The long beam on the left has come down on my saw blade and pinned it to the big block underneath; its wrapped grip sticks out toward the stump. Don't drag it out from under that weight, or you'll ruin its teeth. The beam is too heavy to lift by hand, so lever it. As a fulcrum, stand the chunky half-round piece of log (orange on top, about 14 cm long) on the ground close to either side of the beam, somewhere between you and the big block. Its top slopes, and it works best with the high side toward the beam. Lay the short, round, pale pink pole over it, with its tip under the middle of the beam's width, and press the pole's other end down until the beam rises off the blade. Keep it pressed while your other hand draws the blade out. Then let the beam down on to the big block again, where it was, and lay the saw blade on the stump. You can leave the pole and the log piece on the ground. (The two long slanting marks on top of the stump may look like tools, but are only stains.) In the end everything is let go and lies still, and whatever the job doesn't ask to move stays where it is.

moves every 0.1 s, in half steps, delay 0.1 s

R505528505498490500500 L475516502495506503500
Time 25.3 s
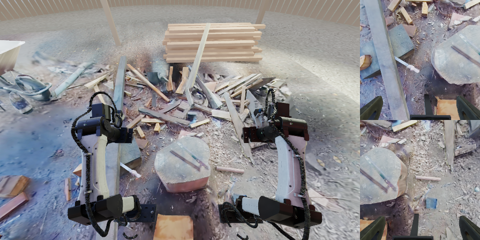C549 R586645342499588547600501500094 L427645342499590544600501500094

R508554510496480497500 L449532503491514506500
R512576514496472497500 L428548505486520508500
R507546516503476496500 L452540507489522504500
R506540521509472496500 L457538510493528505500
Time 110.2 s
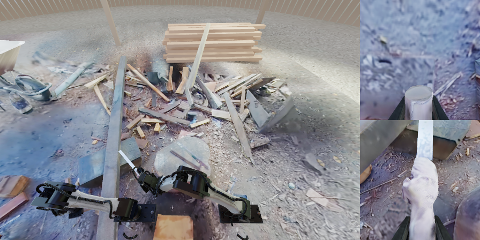C549 R435740324441571539563511577030 L331776284483599498474497597029

R537470509495490485490 L542544492494496497490
R550466513495490485490 L534536490494496499490
R562464516494488487490 L530528489494496501490
R559480509495488485490 L530528489494496499490
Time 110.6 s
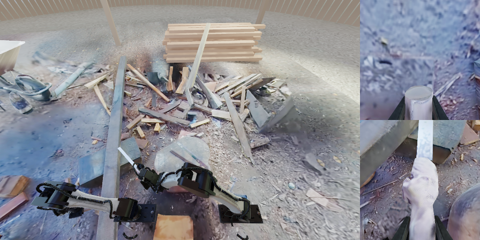C549 R439733325442572538562510578030 L331776284480598498474497597029

R567490512494488487490 L525522488492496499490
R575498512494486487490 L518516489492496499490
R588506510494486487490 L515512486492496501490
R587500516496486489490 L509506485491496502490
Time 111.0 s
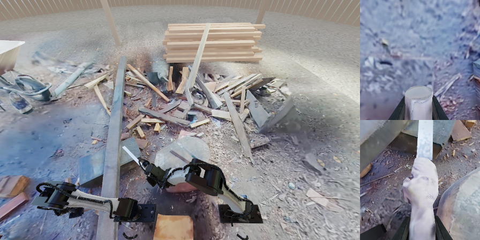C549 R450730328445575535561508579030 L331776284478598498474497597029

R582496519497486493490 L505500485491496504490
R578492516497484495490 L501494486491496506490
R555494512498484498490 L499494486491496506490
R553494512498484500490 L497488483490496508490
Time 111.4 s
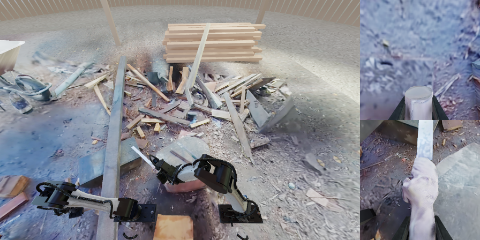C549 R467729331449579533560505580030 L330775284477597497474497597029

R559496511498484500490 L493482482490496510490
R575498512496484497490 L489478482490496512490
R557496512496486497490 L489478484490496512490
R555494512496484499490 L487472483487496514490
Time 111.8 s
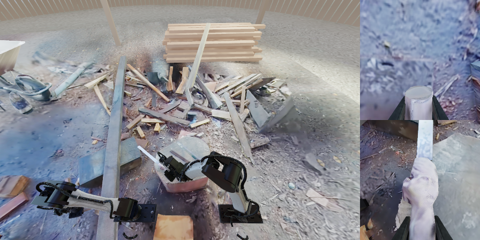C549 R477728333450580532559505581030 L330774284475597497474496596029

R559496509496482499490 L485466483487496516490
R580502509494482497490 L483460485486498520490
R562502507494484497490 L478460486486498520490
R558502505494482497490 L474458487486500520490
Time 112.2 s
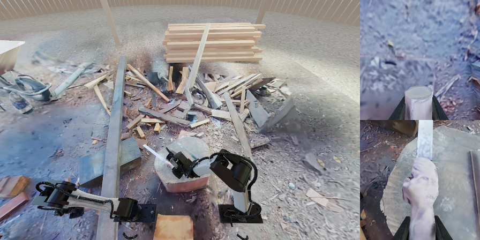C549 R488727337450581531557504582030 L331773283472596495472496596029

R563502499495480495490 L472460489487500518490
R582506499493480495490 L472458489488500520490
R567508498491484494490 L472458487489500518490
R569512492489482492490 L472460487489500518490
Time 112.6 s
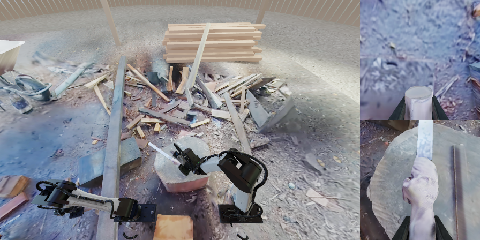C549 R499725341450581531555502583030 L331772283469595494472497596029

R571512489489480492490 L472462489489500516490
R588514488487480492490 L472462489489500516490
R572514487487484494490 L474464489489500514490
R568514484485480493490 L474464489489500514490
